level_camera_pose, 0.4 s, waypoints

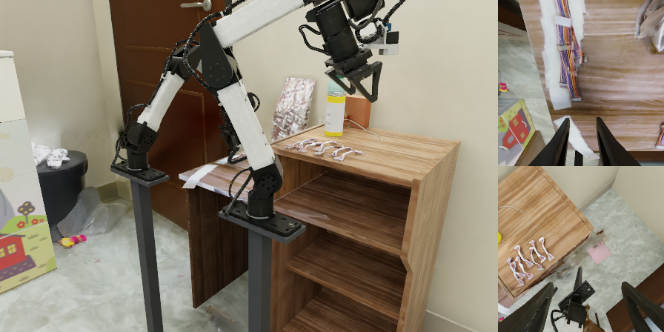R 243 129 809, 48 88 9, 19 0 -98, 94. L -62 451 1441, 1 100 4, 76 2 -65, 36. Camera 523, 0 35 94, 100 0 0
R561532452548588509519500402094 L484613610501600504576502435036

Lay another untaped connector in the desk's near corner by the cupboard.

L483622615499600499582500442035
